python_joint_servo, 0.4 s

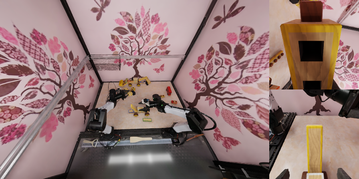R joints 36 80 38 16 -51 -21, 212 9 177, 0 96 -28, 100 0 0, 66. L joints -7 85 41 34 52 -92, 371 124 213, 50 -86 -12, 21 -2 98, 31. Camera -140 80 871, 64 -3 -77, -4 -100 0
right.servo_j([0.626, 1.396, 0.659, 0.278, -0.891, -0.367])
right.gripper.move(0.066)
left.servo_j([-0.114, 1.486, 0.710, 0.599, 0.915, -1.604])
left.gripper.move(0.031)

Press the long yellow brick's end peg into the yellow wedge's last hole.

right.servo_j([0.755, 1.530, 0.761, 0.370, -0.775, -0.281])
right.gripper.move(0.067)
left.gripper.move(0.000)
